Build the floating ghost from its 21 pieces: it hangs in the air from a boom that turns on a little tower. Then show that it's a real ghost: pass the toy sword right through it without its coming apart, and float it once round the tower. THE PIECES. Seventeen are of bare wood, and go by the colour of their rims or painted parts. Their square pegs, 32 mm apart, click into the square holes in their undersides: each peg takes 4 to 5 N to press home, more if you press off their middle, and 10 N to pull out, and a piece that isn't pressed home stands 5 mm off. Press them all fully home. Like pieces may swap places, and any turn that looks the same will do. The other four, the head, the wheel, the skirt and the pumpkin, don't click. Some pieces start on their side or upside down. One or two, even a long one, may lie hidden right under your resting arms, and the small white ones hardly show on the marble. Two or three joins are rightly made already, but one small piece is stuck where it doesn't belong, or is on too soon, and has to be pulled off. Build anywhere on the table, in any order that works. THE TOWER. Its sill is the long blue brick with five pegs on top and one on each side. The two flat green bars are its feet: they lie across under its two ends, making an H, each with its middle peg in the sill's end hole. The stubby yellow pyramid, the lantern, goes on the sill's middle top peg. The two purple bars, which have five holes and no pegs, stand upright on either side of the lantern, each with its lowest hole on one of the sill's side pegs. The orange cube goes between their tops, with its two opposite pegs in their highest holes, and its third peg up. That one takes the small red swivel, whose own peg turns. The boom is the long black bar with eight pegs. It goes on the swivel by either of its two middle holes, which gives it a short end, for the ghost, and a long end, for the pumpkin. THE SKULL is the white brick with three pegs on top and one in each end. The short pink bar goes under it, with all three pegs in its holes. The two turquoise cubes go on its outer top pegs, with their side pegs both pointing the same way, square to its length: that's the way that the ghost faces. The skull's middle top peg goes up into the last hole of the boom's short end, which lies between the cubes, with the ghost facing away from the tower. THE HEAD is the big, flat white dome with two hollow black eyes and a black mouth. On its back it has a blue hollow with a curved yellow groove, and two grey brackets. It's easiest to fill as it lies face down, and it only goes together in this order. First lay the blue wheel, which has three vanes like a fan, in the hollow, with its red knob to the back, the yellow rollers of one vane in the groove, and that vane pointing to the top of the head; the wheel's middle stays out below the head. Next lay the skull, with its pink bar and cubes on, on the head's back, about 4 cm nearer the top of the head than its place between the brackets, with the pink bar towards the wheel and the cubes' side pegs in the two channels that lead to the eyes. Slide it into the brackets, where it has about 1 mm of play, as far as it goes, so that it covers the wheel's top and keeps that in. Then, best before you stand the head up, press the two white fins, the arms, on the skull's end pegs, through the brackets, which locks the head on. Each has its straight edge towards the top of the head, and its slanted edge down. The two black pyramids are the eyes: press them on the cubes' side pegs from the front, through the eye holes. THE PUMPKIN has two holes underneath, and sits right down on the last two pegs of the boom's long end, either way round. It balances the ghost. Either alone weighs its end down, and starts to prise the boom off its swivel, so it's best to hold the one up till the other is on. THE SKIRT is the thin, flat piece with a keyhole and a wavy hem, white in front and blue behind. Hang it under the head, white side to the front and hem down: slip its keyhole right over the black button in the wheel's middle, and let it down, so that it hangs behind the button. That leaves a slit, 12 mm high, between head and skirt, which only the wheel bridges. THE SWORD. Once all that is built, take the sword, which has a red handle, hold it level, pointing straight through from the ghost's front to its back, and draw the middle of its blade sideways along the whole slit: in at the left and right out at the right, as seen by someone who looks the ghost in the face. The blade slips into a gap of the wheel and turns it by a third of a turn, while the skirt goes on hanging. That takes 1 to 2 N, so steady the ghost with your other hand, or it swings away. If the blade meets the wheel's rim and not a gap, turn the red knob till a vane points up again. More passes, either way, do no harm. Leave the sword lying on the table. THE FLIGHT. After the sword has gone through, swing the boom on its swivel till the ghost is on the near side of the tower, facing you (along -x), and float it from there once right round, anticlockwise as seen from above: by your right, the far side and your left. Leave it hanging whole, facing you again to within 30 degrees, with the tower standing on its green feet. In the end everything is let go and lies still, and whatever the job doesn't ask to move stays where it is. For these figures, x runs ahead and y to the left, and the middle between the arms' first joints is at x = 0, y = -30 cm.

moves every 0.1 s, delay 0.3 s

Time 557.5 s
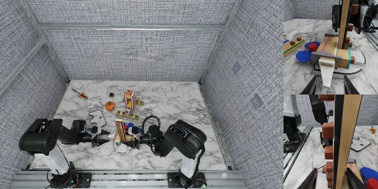C550 R474694329401512509509500600048 L453707336597520511511501401044

R496500503
R496500503
R496500503
R496499503
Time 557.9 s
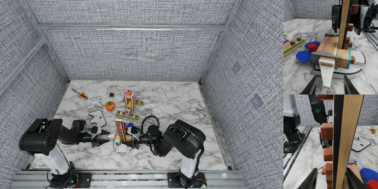C550 R474694329401512509509500600048 L453707336597520511511501401044

R496499504
R497499503
R497499503
R497500503
R497500503
R497500503
R497500503
R497500503
R497499503
R498498502
R499497501
R499498501
R499498501
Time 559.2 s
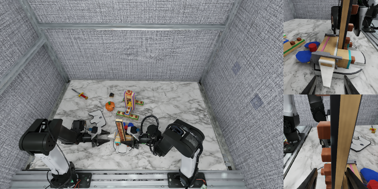C550 R473695330401512509509500600048 L453707336597520511511501401044

R499498501
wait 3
R499499500501500500460
R500499500500499500460
R500500500500499500472
R500500500500499500475
R500500500500499500475
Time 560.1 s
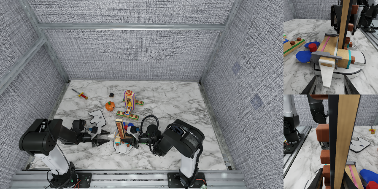C550 R473694330401512509509500600027 L453707336597520511511501401044

R500499500500499500475
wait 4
R500493499 L497497501499497501500
R500487499 L493495503497494503500
R501473503497500501490 L486490506494488506500
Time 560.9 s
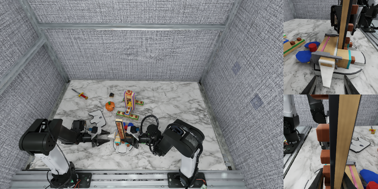C550 R473694330401512509509500600026 L453707336597520511511501401044

R502460508494501502490 L480488507491483509500
R501463508496501503490 L484493504491486507500
R501459516492501505490 L483497503488485508500
R502461520487501506490 L481500503485483508500
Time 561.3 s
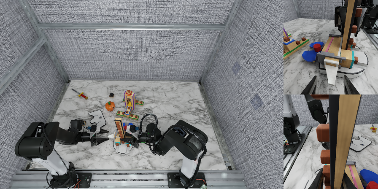C550 R473692330401514508509503600026 L450704338596522517518500402044

R503465518487501505490 L483499503487485508500
R503457520486501507490 L481496504487483509500
R502453521483501508490 L478496506485481510500
R502450526480501510490 L473490510485477511500
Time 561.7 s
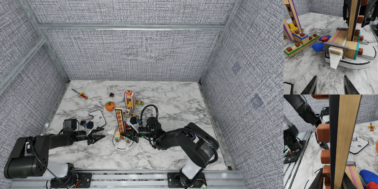C550 R473685336402514510512516598026 L445699340591529530532495405044

R503449529478501510490 L470486513485476512500
R504451527477501510490 L470488512484475512500
R503456526476500509490 L469490511483474512500
R503461526475500509490 L469491510483474512500
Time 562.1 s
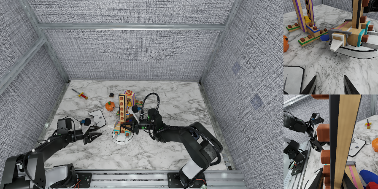C550 R474676345401512511515537592026 L439696342582540541549489414044

R503466527474500508490 L467489510484474513500
R503472528473501508490 L466488511485473513500
R503474528473501507490 L465487511485473513500
R503475529473501508490 L465486510486473513500
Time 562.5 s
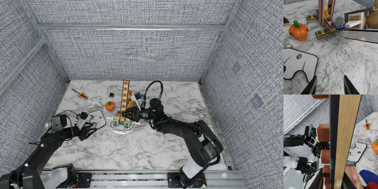C550 R474665355401507512514560579026 L431691345566554551568483429044

R503475529474501508490 L465485510487473514500
R503476530474502508490 L465485510487473514500
R503478529474502508490 L465486509486473514500
R503480529474502508490 L464486509487473514500
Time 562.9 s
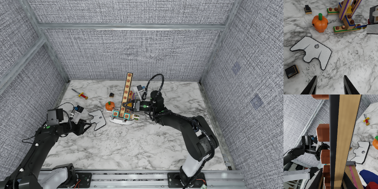C550 R475661365401505513512581557026 L422686349547568556585483450044

R504482527476502507490 L466486508488475514500
R503484520482501506490 L472489505491480511500
R503486517486501505490 L476490504493483510500
R502487514488501505490 L479491503495485509500
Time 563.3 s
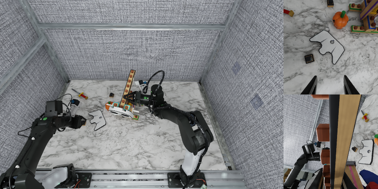C550 R476658375401503515508595531026 L414681352526580554595487473044

R502488513490501505490 L482490504497487508500
R503488512492501504490 L484489505498489508500
R503487511495501504490 L486489505499491507500
R502486511496501504490 L488490505500493507500
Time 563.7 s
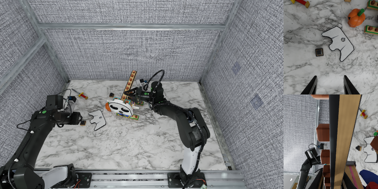C550 R476658381401503516505599513026 L408680353513586549599492488044

R502486510497501504490 L489490504501494506500
R502487510497501504490 L490491504501495506500
R502487507499501503490 L492491505502496505500
R502485505502501503490 L493491505502497504500
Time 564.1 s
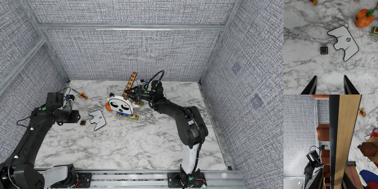C550 R476659384401503517503600502026 L406679353506589546600495496044

R502484503504501503490 L494491505503497504500
R502483503505501503490 L495491505503498504500
R502483503505501503490 L495492506503498504500
R502483503506501503490 L495491506503498504500
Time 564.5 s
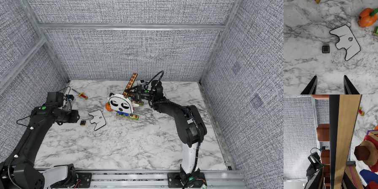C550 R476660385402503517503600496026 L405679353504589545600496498044

R502483503506501503490 L495491506503498504500
R502483503506501502490 L495491506504498504500
R502483503506501502490 L495491506504498504500
R502483503506501502490 L495491506504498504500
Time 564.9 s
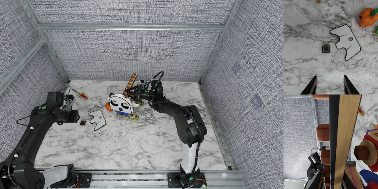C550 R476660385402503517502600495026 L405679353504590544600496498044

R502484503506501502490 L495491506504498504500
R502484502506501502490 L495491506504499504500
R502486502506501502490 L495492506504499504500
R502487501505500502490 L496492506504499503500
R502487501505500502490 L496492506504499503500
R502487501506500502490 L497492505504499503500
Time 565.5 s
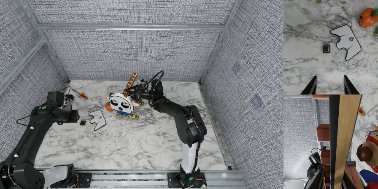C550 R476659386402503517502600496026 L405679353503590544600497499044

R501487501505501502490 L497492506504499503500
R501487501505501502490 L497492506504499503500
R501487501505501502490 L496492506504499503500
R501487501505501502490 L496492506504499502500
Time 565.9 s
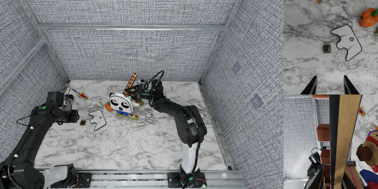C550 R477659386402503517502600496026 L405679353503590544600497499044

R501487501505501502490 L496491506504499502500
R501487501505501502490 L497491506504499503500
R501488501505501502490 L497492506504499503500
R501489501505501502490 L497492505504499503500
R501492500503500501490 L496492505504499502500
R501494500 L497492505504499502500
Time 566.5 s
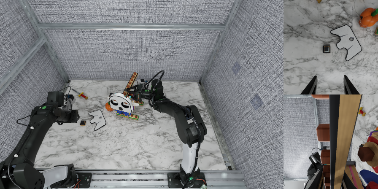C550 R477658386402502517502600497026 L405679353503590544600497499044

R501495500 L497492505504499502500
R501496500 L497492506504499503500
R501497500 L496492505504499503500
R501497500 L496492505504499503500
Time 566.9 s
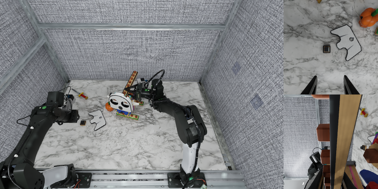C550 R477657386402501517501600499026 L405679353503590544600497499044

R501497500 L497498506500499502500
R501497500 L497504506497500501500
R501497499 L496518511489500501500
R500498499 L495530513482500501500
R500498498501500501490 L494534515480500502500
R500498498 L493531513481500503500
R500498498 L493523511485500504500
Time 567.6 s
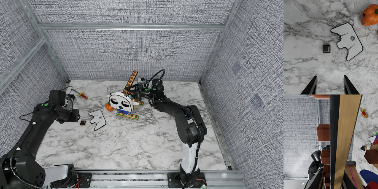C550 R477657386402501518501600499026 L404683355504593537600497499044

L494511507491500504500
L495509504492500504500
L495508502492500503500
R499501498 L495510504491501503500
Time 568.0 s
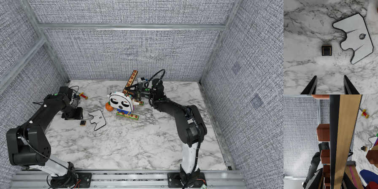C550 R477656386402500518500600501026 L403694360504598518600496500044

R499502499 L495511502491501503500
R499502499 L496509500492501503500
R500502498 L496507500493501503500
R500502498 L496504499495501503500
